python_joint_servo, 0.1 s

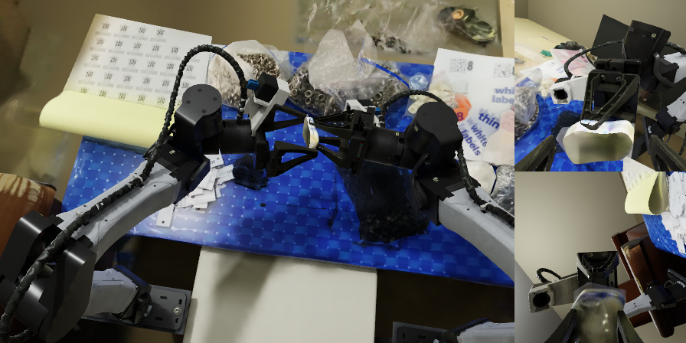R joints 28 91 52 31 -54 110, 309 10 262, 13 99 -8, -46 -1 -89, 36. L joints -24 82 46 27 53 -15, 299 25 265, 21 -97 -10, -89 -23 38, 87. Camera -15 56 900, 35 6 -93, 14 -99 -1
right.servo_j([0.496, 1.584, 0.908, 0.540, -0.946, 1.926])
right.gripper.move(0.036)
left.servo_j([-0.427, 1.434, 0.803, 0.464, 0.920, -0.263])
left.gripper.move(0.087)

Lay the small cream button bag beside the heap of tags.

right.servo_j([0.496, 1.584, 0.908, 0.540, -0.946, 1.925])
right.gripper.move(0.000)
left.servo_j([-0.426, 1.436, 0.807, 0.478, 0.910, -0.267])
left.gripper.move(0.086)
